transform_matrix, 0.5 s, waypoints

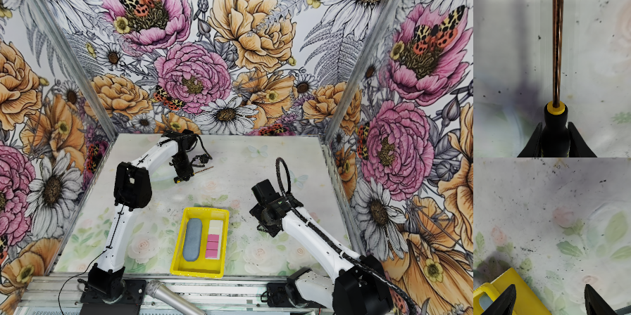R 224 -196 112, 31 8 -95, -65 -71 -27, 68. L 459 139 33, -2 0 -100, -89 -46 2, 26. Camera -129 -93 895, 64 0 -77, 2 -100 1
right matrix: 0.691 -0.653 0.312 0.224 -0.703 -0.707 0.077 -0.196 0.170 -0.273 -0.947 0.112; gripper: 0.068
left matrix: 0.455 -0.890 -0.021 0.459 -0.890 -0.455 0.000 0.139 -0.010 0.018 -1.000 0.033; gripper: 0.026

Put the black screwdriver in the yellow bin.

right matrix: 0.691 -0.652 0.312 0.224 -0.703 -0.707 0.078 -0.196 0.170 -0.273 -0.947 0.113
left matrix: 0.715 -0.697 0.048 0.341 -0.696 -0.717 -0.039 0.083 0.061 -0.006 -0.998 0.122; gripper: 0.010
